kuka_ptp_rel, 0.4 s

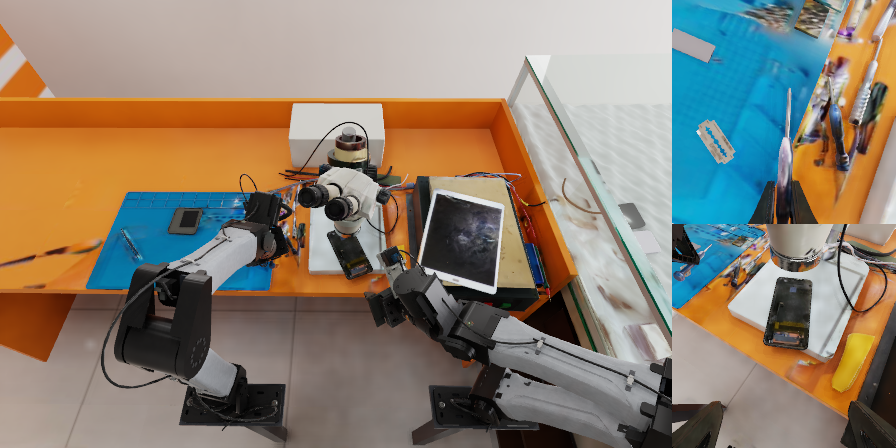R joints 54 54 30 -18 19 15, 211 -60 129, 67 38 -64, 50 -86 1, 89. L joints -12 89 51 -28 -10 -32, 340 218 61, 43 9 -90, 36 -93 8, 12. Camera -121 39 841, 57 1 -82, 1 -100 -1

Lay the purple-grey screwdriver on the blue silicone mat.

R: PTP_REL {A1 -0.26, A2 0.14, A3 -0.12, A4 0.32, A5 -0.20, A6 -0.19}
R: GRIP(89.1)
L: PTP_REL {A1 11.63, A2 -2.14, A3 -1.75, A4 0.29, A5 6.26, A6 15.53}
L: GRIP(0.0)
